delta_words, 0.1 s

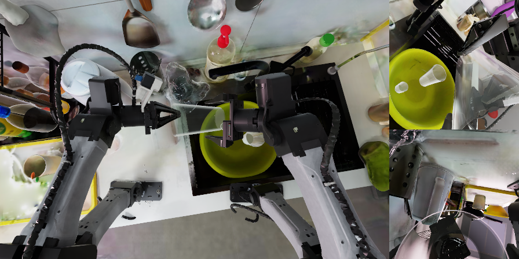R 34 484 91, -80 59 12, 1 21 -98, 93. L -60 483 108, 95 28 10, 28 -73 -62, 7. Camera 873, -2 99 13, 100 2 0

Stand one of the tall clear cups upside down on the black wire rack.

R down 3 tipaway 0 L up 3 away 1 tipaway 1 close 7
